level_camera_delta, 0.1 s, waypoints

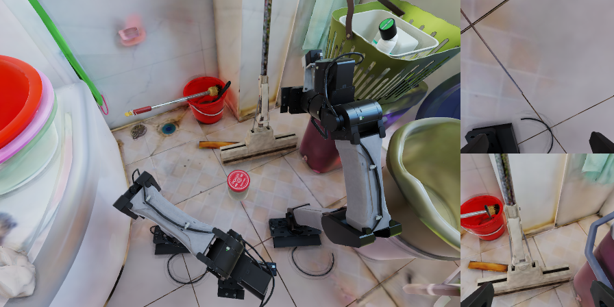R 191 402 466, -8 50 86, 100 0 9, 92. L 0 688 34, 8 99 -7, -8 -6 -100, 92. Camera 862, -2 84 54, 100 2 0

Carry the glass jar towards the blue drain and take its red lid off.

R502497500500500499500 L492499562507477504501
